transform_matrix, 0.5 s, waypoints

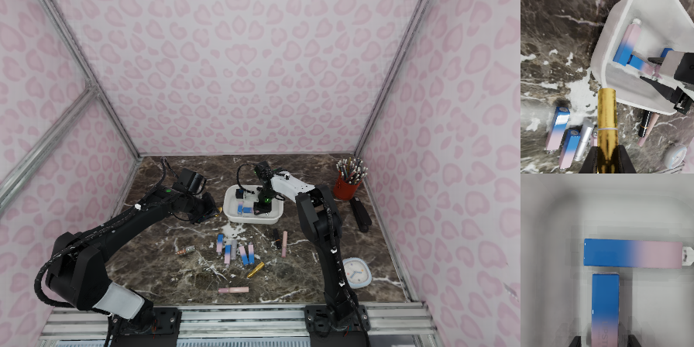R 402 -52 25, 1 34 -94, 100 -6 -1, 36. L 315 100 145, 27 -44 -86, 36 -78 51, 17. Camera -115 -56 885, 64 -1 -77, -1 -100 1
right matrix: 0.058 0.998 0.013 0.402 0.938 -0.059 0.341 -0.052 0.342 -0.007 -0.940 0.025; gripper: 0.036
left matrix: 0.895 0.356 0.270 0.315 0.443 -0.780 -0.441 0.100 0.053 0.514 -0.856 0.145; gripper: 0.017

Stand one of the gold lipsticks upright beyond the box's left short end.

right matrix: 0.376 0.918 0.126 0.368 0.864 -0.396 0.310 -0.016 0.335 -0.008 -0.942 0.126; gripper: 0.037
left matrix: 0.565 0.819 0.097 0.423 0.731 -0.443 -0.520 0.139 -0.383 0.364 -0.849 0.145; gripper: 0.000
